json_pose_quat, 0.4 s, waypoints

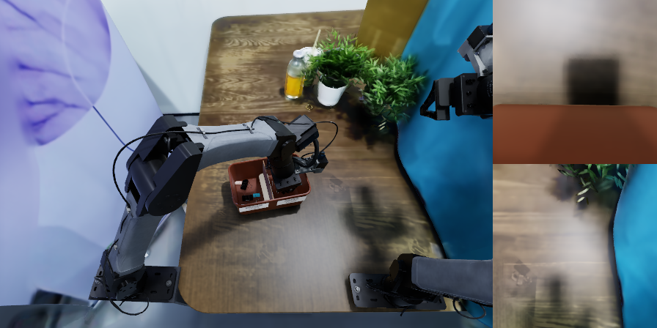R 277 -355 322, 49 0 -87, 1 -100 0, 91. L 271 -77 35, 4 -22 -97, -97 -23 1, 43. Camera -73 4 667, 55 5 -84, 3 -100 -4
{"right": {"position": [0.277, -0.355, 0.322], "rotation": [0.001, -0.967, -0.003, -0.254], "gripper": 0.091}, "left": {"position": [0.271, -0.077, 0.035], "rotation": [0.073, 0.778, -0.618, 0.085], "gripper": 0.043}}

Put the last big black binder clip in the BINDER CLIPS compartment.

{"right": {"gripper": 0.092}, "left": {"position": [0.270, -0.077, 0.019], "rotation": [0.074, 0.775, -0.622, 0.081], "gripper": 0.044}}
